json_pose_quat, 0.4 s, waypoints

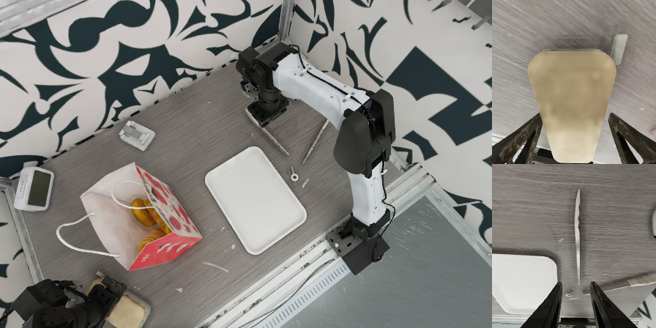R 416 -254 106, -2 -1 -100, 8 -100 1, 39. L 221 388 38, 0 2 -100, 47 -88 -1, 91. Camera 149 -10 747, 27 -17 -95, -55 -83 -1
{"right": {"position": [0.416, -0.254, 0.106], "rotation": [0.005, 0.999, 0.042, -0.012], "gripper": 0.039}, "left": {"position": [0.221, 0.388, 0.038], "rotation": [0.008, -0.970, -0.243, -0.003], "gripper": 0.091}}

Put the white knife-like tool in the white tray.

{"right": {"position": [0.416, -0.255, 0.105], "rotation": [0.004, 0.999, 0.043, -0.011], "gripper": 0.040}, "left": {"position": [0.214, 0.386, 0.025], "rotation": [0.005, -0.970, -0.242, 0.005], "gripper": 0.092}}
